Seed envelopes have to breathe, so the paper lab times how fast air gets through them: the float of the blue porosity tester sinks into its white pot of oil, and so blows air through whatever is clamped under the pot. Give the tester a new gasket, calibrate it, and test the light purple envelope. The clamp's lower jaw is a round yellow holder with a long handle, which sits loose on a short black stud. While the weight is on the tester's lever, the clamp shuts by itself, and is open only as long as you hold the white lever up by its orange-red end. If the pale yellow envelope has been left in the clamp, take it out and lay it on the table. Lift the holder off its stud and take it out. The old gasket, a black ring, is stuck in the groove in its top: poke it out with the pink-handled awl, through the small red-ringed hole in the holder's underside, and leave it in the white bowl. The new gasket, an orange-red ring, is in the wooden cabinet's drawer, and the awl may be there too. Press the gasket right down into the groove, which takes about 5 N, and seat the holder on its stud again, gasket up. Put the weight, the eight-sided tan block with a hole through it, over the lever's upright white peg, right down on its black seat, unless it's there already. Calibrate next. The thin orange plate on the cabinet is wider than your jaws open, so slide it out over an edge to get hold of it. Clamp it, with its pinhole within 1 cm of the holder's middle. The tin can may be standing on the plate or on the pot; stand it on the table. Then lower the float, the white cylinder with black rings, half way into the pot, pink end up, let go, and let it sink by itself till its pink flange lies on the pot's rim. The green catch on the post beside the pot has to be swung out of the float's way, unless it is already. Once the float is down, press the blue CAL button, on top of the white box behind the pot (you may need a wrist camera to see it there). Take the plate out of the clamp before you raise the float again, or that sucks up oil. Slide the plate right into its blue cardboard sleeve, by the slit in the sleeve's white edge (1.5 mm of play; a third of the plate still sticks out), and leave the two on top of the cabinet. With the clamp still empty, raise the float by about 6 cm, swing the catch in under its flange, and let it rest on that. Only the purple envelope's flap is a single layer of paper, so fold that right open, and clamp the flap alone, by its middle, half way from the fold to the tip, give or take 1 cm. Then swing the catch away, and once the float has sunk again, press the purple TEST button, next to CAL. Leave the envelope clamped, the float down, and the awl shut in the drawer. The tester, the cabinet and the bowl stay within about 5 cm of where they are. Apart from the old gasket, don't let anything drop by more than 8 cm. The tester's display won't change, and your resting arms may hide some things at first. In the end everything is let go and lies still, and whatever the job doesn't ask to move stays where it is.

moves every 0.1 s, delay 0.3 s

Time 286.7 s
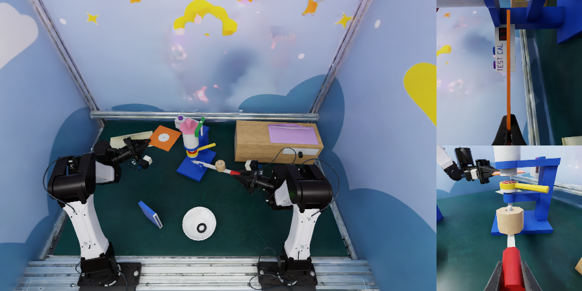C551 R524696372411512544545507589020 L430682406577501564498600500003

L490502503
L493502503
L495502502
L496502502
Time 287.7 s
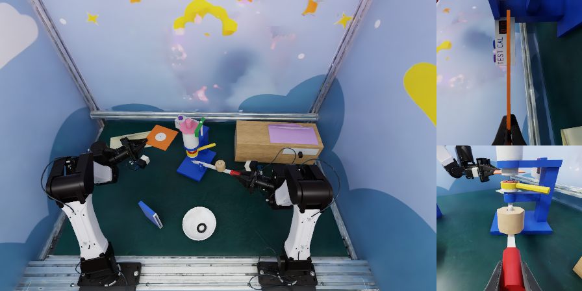C551 R524696372411512544545503589020 L427682406575501566498600501003

L500498502
L500498501
hold
hold
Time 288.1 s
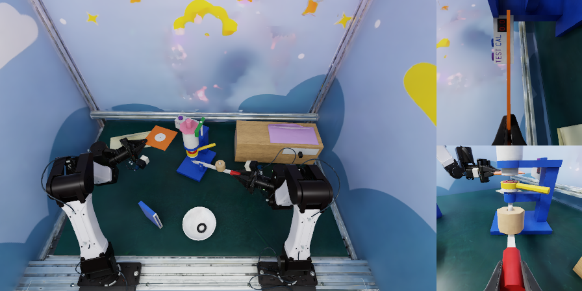C551 R524696372411512544545503589020 L426683407575502566499600499003

hold
R501514500497500498490
R502529501496500495490
R503533505496501493490
R504537509496503492490
R503542507494503491490
R502548505493504490490
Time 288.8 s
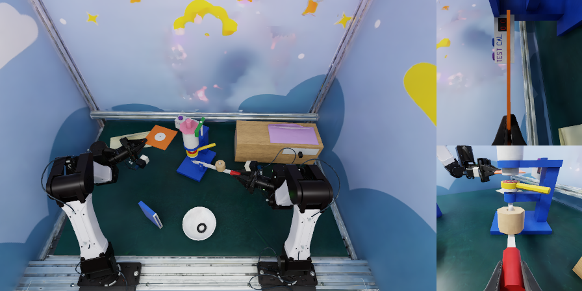C551 R524696372411513544544502590020 L426683407575501566499600499003

R500554503492504488490
R499559502492505487490
R499559501491505487490
R498562500490506487490
